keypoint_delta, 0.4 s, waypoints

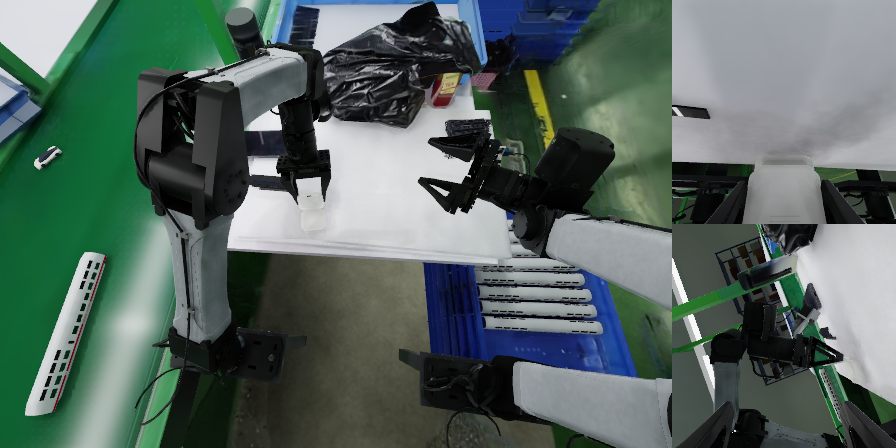R 140 404 273, -84 16 52, -5 93 -36, 78. L -84 509 269, 4 86 -51, 100 1 9, 53. Camera 549, -5 93 37, 100 6 0

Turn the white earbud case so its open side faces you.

R500500500500496502499504498 L500500500517499501482499498
